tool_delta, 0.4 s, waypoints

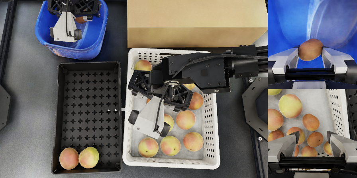R 72 594 145, -3 100 0, -93 -3 37, 60. L -158 645 441, 8 96 27, -99 6 9, 41. Camera 691, 2 96 28, 100 -2 0

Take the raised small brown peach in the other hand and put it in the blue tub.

R497494516503499500501 L504506512498501501519
